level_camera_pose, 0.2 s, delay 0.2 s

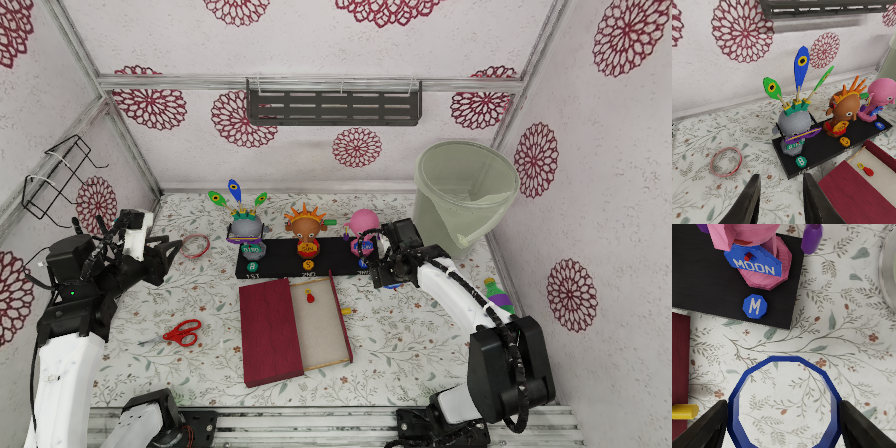R 148 764 473, -10 89 45, 97 -1 24, 79. L -348 581 429, 36 34 87, 92 -1 -38, 30. Camera 887, 1 77 64, 100 -1 0
R537691368490589545597499524079 L413645357536534587592499462030

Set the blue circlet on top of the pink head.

R532666380496589546599499511067
